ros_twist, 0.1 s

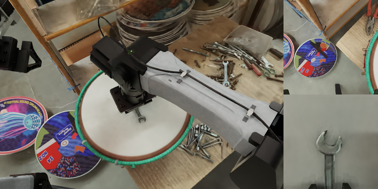R 270 83 166, 24 16 -96, 58 -82 1, 29. L 273 350 313, 48 0 -88, -2 -100 -2, 92. Camera -8 -26 655, 53 15 -84, 15 -98 -8

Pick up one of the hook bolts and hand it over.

right_twist: {linear: {x: -0.042, y: -0.081, z: 0.108}, angular: {x: 0.15, y: -0.10, z: 0.06}}
right_gripper: {position: 0.030}
left_twist: {linear: {x: 0.000, y: 0.000, z: 0.000}, angular: {x: 0.00, y: 0.00, z: 0.00}}
left_gripper: {position: 0.092}
